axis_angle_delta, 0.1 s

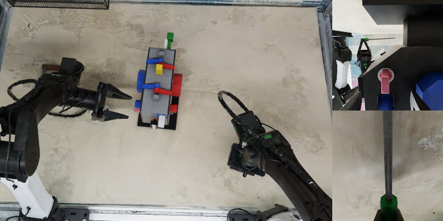R 171 -234 56, -4 1 -100, -28 -96 0, 15. L 322 110 114, -9 -96 -26, 100 -9 1, 53. Camera 33 -11 1002, 30 0 -95, 3 -100 1

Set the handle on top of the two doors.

right position: 0.1 0.1 0.8; rotation: 0.29 -0.96 -0.03 0.4; gripper: 0.0
left rotation: -0.48 0.87 -0.05 0.1; gripper: 5.3
